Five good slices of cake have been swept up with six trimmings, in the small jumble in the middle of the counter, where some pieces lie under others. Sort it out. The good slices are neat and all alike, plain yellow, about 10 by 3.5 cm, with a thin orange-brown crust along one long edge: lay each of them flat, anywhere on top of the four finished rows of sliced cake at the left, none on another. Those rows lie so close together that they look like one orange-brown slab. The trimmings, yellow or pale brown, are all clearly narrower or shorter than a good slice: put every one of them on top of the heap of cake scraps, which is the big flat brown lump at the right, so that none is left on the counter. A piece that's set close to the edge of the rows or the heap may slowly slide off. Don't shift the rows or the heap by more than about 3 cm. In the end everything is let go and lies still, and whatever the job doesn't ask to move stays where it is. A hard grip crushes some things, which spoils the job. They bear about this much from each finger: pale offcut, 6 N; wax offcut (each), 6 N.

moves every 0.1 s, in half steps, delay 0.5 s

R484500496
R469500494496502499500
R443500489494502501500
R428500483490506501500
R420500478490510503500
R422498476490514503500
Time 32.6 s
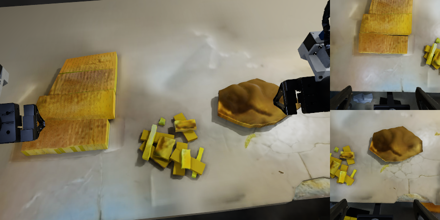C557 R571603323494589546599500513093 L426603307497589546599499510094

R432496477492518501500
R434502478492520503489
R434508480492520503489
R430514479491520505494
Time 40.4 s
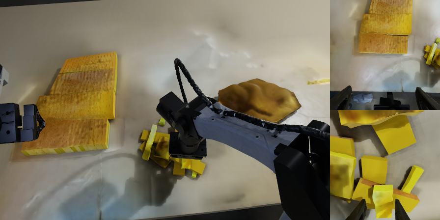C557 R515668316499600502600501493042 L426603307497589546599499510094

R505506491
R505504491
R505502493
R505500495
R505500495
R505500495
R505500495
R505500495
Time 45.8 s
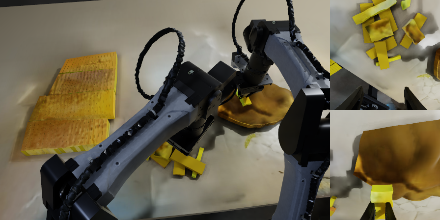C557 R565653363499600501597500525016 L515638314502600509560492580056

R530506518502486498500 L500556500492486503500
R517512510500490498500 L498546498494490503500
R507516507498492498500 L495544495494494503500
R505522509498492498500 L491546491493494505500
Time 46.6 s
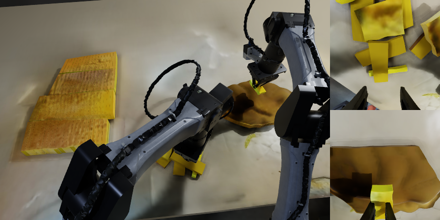C557 R578657374500600503594499535016 L519657315503600503550496587050

R505518509 L487538488491496509500
R506512513 L485538488491496509500
R504508513 L484532486491496509500
R504502513 L484524486491496509500
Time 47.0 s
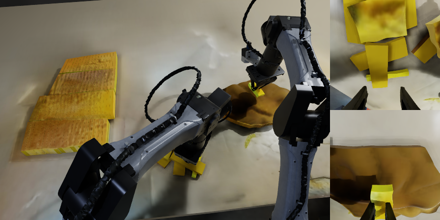C557 R578660374500600500593500536016 L519661315504600503549495587050

R504500513 L483520488491496507500
R505500511 L483518488491498509500
R505500511 L484518486491498509500
R505500509 L484518486491498509500
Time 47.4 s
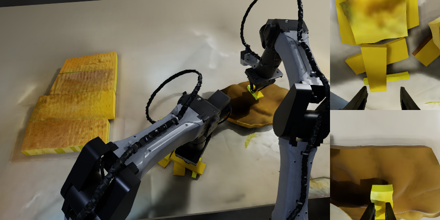C557 R578663373500600499593501536016 L520664315504600503549495587050

R505500509 L484518486491498509500
R505500509 L484518486491498509500
R505498511 L484518486491498509500
R505496511 L484518486491498509500
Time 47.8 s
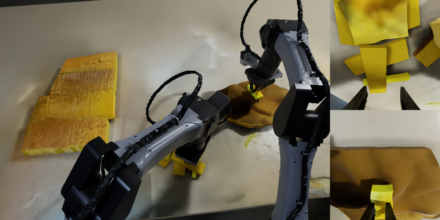C557 R578663374500600499593501536016 L520664315504600503549495587050

R505498511 L484516486491498507500
R505496511 L485510488493498507500
R505496511 L489504491496498503500
R505496511 L491502495
R505496511 L493502495
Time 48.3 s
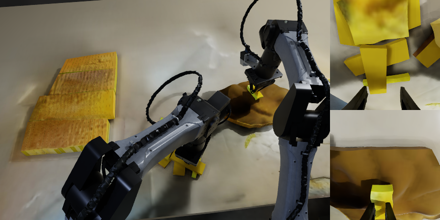C557 R578663373500600499593501536016 L519665315503600503549496587050

R505496511 L492500497
R505496511 L492500497
R505496509 L494500497
R503498506 L494500497
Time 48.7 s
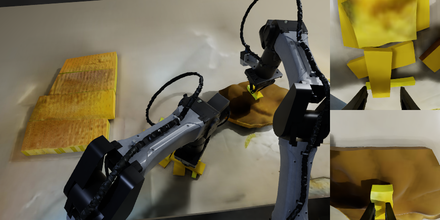C557 R578663373500600499593501536016 L519666314502600501549499587050

R503500504 L494500497
L494500497
L494500497
L494500497
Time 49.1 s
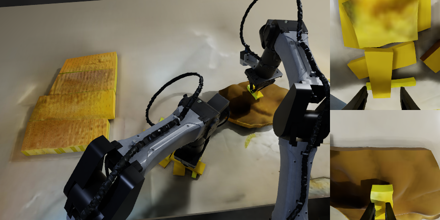C557 R578663374500600500593500538016 L518666314502600501549499587050

L494500497
L494500499
L496500498
hold
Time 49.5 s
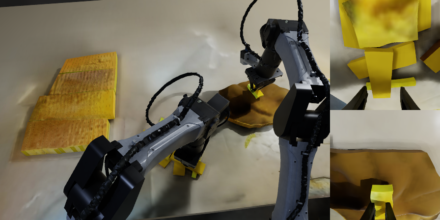C557 R578663375500600501593499538016 L518666314501600500549499587050

hold
hold
hold
R498500498498500500521 L498498500
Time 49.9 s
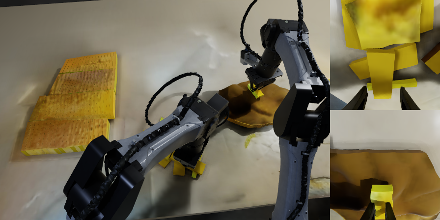C557 R579663375500600501593499538016 L518666314501600500548500588050

R498500498498500500521 L494498501500498500500
R498500498498500500513 L492500501
L492500503
L496504503502498498500
L499504506
L503506508504498497500
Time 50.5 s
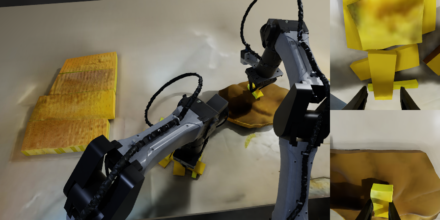C557 R579663375500600501593499538036 L517667313500600499548501588050

L507506511506498497500
L509504511507498495500
L507506511506500497500
L507504511504500497500
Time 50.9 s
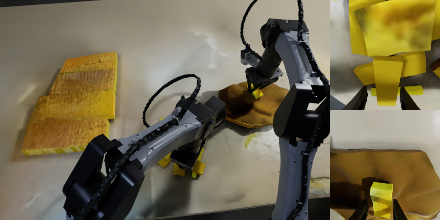C557 R579662375501600501593499538037 L515669313498600497547503588050

L509500511504500497500
L507500511504500497500
L507500511
L507500509
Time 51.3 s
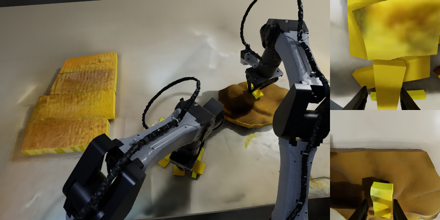C557 R579663375501600500593499538037 L515671312499600497546503589050

L505500509
L505500509
L505500509
L505500509
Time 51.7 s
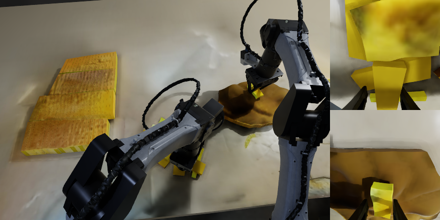C557 R579663375501600500593499538037 L515671313499600498546502589050

L505500509
L505500509
L505500509
L505498507
L503500504
L501500504
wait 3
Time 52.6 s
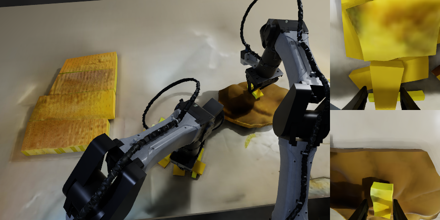C557 R579663375501600500593499538037 L516671313500600499546501589050

R500496502 L502500500502500500478
R500492500 L500500500502500500478
R500490500 L500500500502500500488
R501490496
R499490494 L500484500
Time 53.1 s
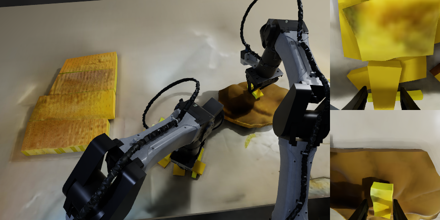C557 R579663375501600500593499538037 L516671314500600499546501589050

R499490490498500502500 L500470500
R494490485 L498444500
R490486483 L498420502
R488476484500500500500 L477408507502506500500
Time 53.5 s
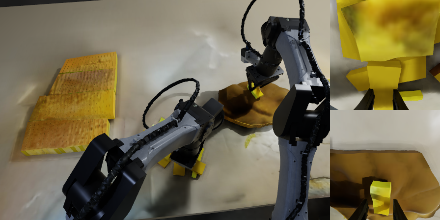C557 R579661376501600502593498538037 L516671314501600499546500589029

R488470482 L453406508502510500500
R486464484 L441416505502512500500
R471456478504504501500 L429424507502516498500
R455454470502508500500 L425434507504522499500
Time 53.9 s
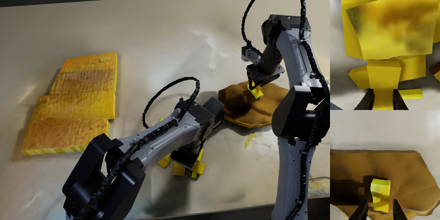C557 R579660376501600502593498538037 L516669314500600499546501589029

R444456463502510500500 L415446505504526499500
R454460478506508501500 L434460500502524500500
R453468476506512501500 L433466504502526498500
R451472474508516501500 L431470505504528499500
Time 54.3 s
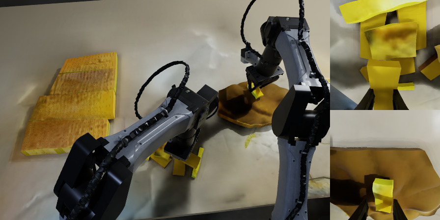C557 R578660374501600500593500537037 L509660317500600498547502588029

R442474464508518501500 L419472506504532499500
R449470475510514501500 L438468510506526497500
R446468479512516502500 L440468515509528495500
R446472477512520502500 L438472514508532497500
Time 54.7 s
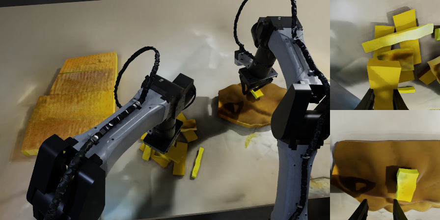C557 R570658369500600497594501535037 L497656319500600498553502585029

R438478464508524501500 L424474513508536497500
R447476473510520501500 L440472513508528497500
R447474475510520501500 L438472514510530497500
R447476473510524501500 L435474516510534497500
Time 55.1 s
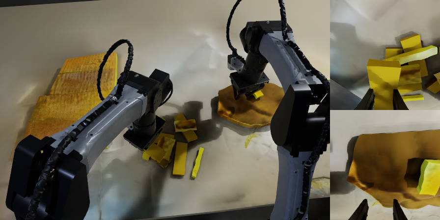C557 R562657363501600497596500529037 L485655321499600496560504580029

R440478464508526503500 L423476516510538497500
R449478469508520503500 L439474517510530497500
R447478469508522503512 L439474517510532499500
R445480469510524503512 L437474516510534499500
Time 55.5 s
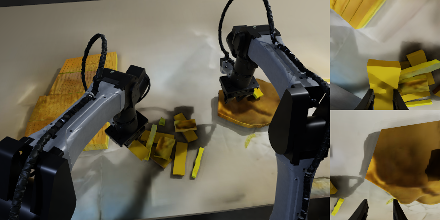C557 R553657358501600497598500522037 L473655322500600495568504573029

R439482460508526503507 L425474519510538499500
R449480469508520503500 L437474516510530499500
R447478469508522503500 L435474518510532499500
R448480467508526503500 L435474520510536499500
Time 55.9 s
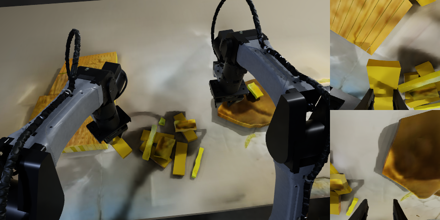C557 R545656353501600497599499513042 L461655324500600495576503565029

R441482458506528503500 L424474525510538499500
R452482466505522505500 L438474524510530501500
R450482467507522505500 L438476524508532501500
R450482465507524505500 L437484522506534501500
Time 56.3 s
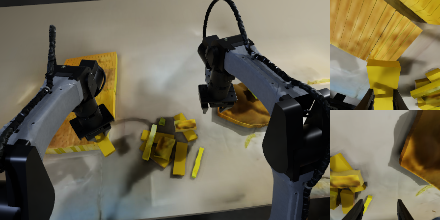C557 R536656348502600497600499505048 L450655326501600495582502557029

R441482458505526505500 L424488525504536502500
R450482465505520505500 L437490520504530502500
R450484463505522505500 L435488520504530502500
R450486463505524505500 L433488522504532502500
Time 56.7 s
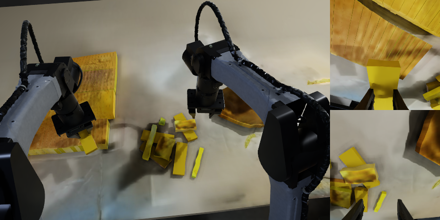C557 R528656343502600497600498496048 L439654328501600498588500548029

R443486458505526505500 L420488526504534502500
R452484466505520505500 L435488520504528502500
R452488466505518505512 L435490518502528502500
R454490466503520504512 L435492518502528502500
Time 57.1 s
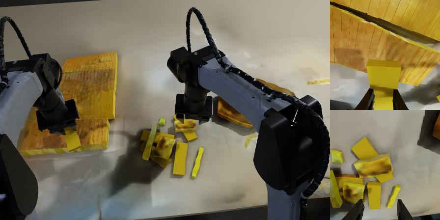C557 R518656337502600498599498487049 L427654330501600498593499537029

R446494463503520504506 L422492526504530502500
R458494468503516504500 L437494518504524502500
R461504475503514504500 L437496516502524502500
R468514484502514502500 L445498517502524502500
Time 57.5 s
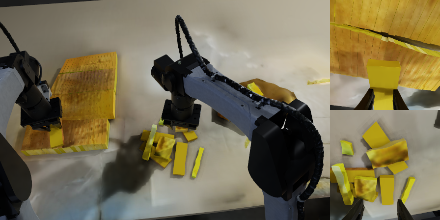C557 R510656332502600498598498479054 L415654332501600499596499528029

R470520484502514502500 L443500523502524502500
R477522487500510502500 L458500517502518502500
R483530490500506500500 L470508510502514500500
R493534495 L485512510502512500500
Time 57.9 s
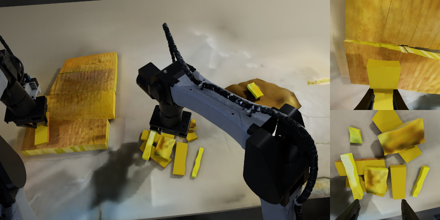C557 R503656327501600499596499473060 L404655335501600499598499520029

R497538496 L490514515502512502500
R499536496 L490516519504510502500
R499530496 L487514521506508503500
R499526496 L487510521508506503500
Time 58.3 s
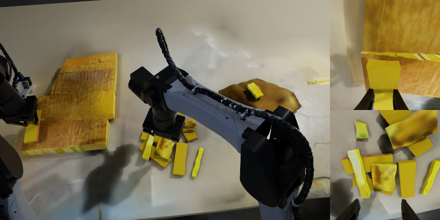C557 R499657326499600501595501468060 L397657337501600499599499513029

R499526496 L490510519506504503500
R499526496 L490512517506504503500
R499528494 L492516515504504502500
R501524494 L494512513504504502500
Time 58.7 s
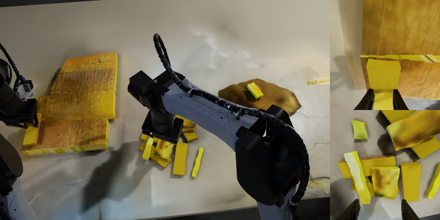C557 R498661326500600501594501467060 L396660337502600497600498510029

R501518492 L497508512
R501514492 L497506508
R501512492 L497504508
R503512492 L497504508
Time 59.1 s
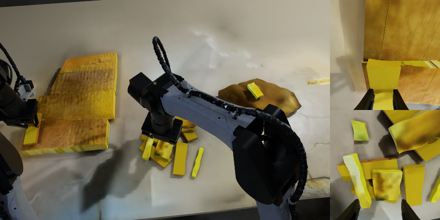C557 R498663327499600501594501467060 L395662339502600499600499509029

R503512490 L499504506
R503512490 L499504508
R503512490 L497502508
R503512490 L499502508
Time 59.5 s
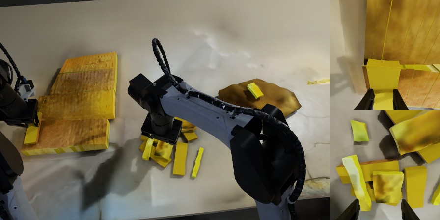C557 R498664327499600501594501467060 L395663339501600499600499509029

R503512490 L499502506
R501510492 L497502508
R501504496 L497502508
L497502508
L499502508
L499502508
L497502508
L497502508
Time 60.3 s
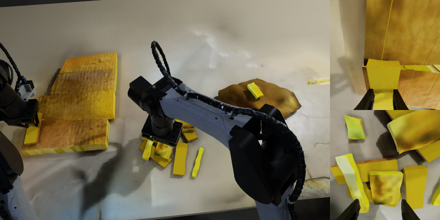C557 R498666326500600500594500467060 L395663339501600499600499509029

L497502508
L499502508
L497500508
L499500506
L499500506
L499500506
L499500506
L499500506
L499500504
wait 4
R502500498 L504500501
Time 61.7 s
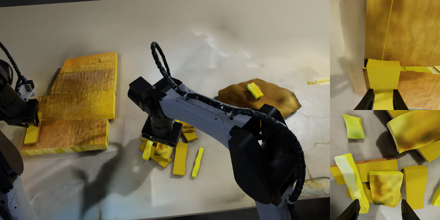C557 R498666326500600500594500467060 L395663340501600500600499508029

R506502497500498500500 L508500499
R509504493500496500500 L510500499
R509502493502494502500 L510496499
R504502497504494502500 L508492499
R502500502503494504500 L508492499
R495490507505494507500 L508490499
R495492507505496507500 L508490499502500500516
R495496505505496505500 L508488499502500500516
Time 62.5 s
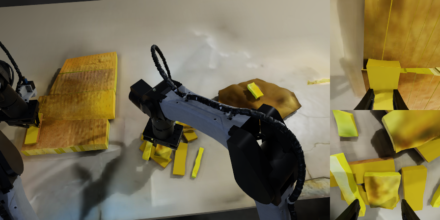C557 R499668324502600499594498467060 L395664340501600500600499508029

R497496506505496505500 L508486501502500500510
R497496506505496505500 L506482503
R495496507505496505500 L506482503
R495494507503498504500 L506482503
